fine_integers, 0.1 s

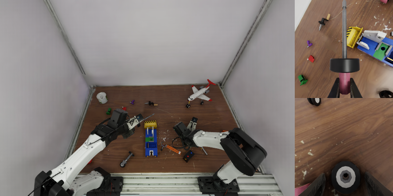R 299 -210 20, 61 -34 -71, -49 -87 -1, 70. L 268 154 168, 54 -34 -77, -79 -51 -34, 17. Camera -110 37 879, 64 3 -77, 1 -100 -4
29946,-20973,2009,26515,-7057,10942,6991,26849,15388,16765,25093,-15604,10630,1675

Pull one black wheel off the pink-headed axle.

29890,-20907,2177,26523,-7101,10934,7024,26924,15591,16608,24984,-15692,10536,0
